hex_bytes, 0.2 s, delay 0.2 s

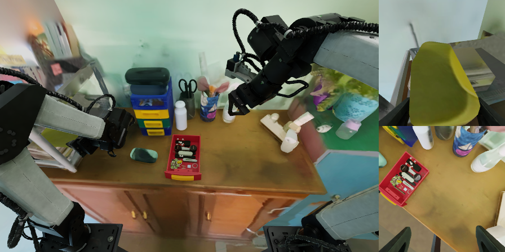R 152 317 386, -25 91 33, 80 1 59, 81. L -408 457 396, -93 22 29, 30 2 95, 82. Camera 564, -1 72 70, 100 1 0

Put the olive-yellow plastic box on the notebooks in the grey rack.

88C6F98D78567FE7282557ED80483D82C8117FC8FB
